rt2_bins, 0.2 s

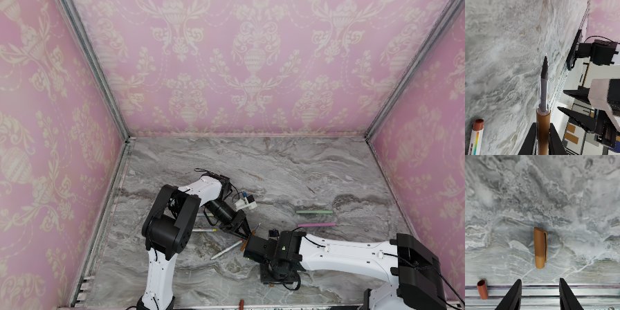R 106 -35 57, 0 0 -100, -1 -100 0, 36. L 227 37 70, -51 -70 -50, -29 -40 87, 10. Camera -93 111 891, 63 -3 -78, -2 -100 2

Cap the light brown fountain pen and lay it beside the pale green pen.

0 132 129 116 128 128 127 153 128 128 128 128 128 128 246
